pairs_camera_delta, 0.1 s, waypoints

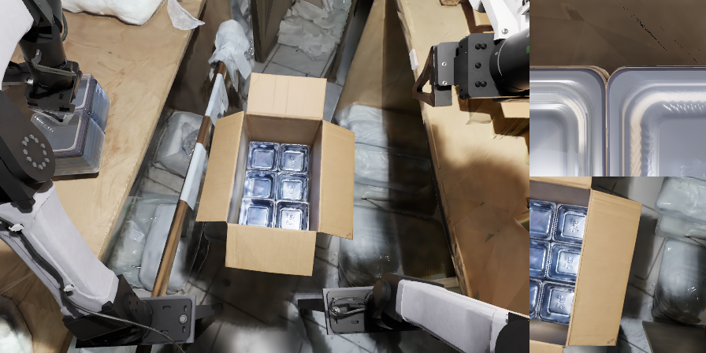R 256 -121 373, -5 -6 100, 100 -5 5, 92. L -419 -141 574, -39 43 82, -11 -90 42, 57. Camera 588, 2 -41 -91

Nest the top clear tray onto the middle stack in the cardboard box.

L: position x=-6 y=+9 z=+10 rotation rx=-1.3 ry=+0.3 rz=-0.1 grip=-1
